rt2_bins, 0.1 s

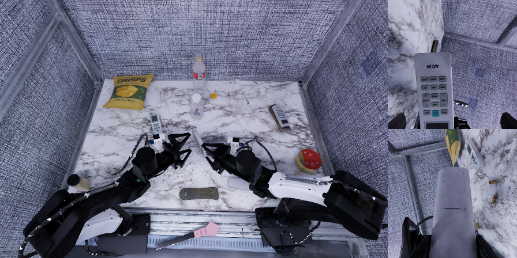R 231 -24 164, 62 76 -20, -27 -4 -96, 44. L 250 43 183, 59 -80 -15, 23 -1 97, 89. Camera -100 20 882, 51 0 -86, -5 -100 -3

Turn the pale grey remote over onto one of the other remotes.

0 128 128 128 128 128 128 201 128 128 128 128 128 128 8
